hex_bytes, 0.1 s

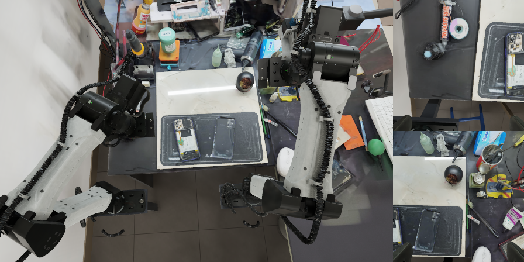R 210 545 339, -2 88 47, 100 -2 7, 94. L -192 679 231, -1 98 18, 99 -1 10, 94. Camera 864, -1 95 32, 100 1 0

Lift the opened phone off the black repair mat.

8008008008008008000007FF8668367F97F07DE000
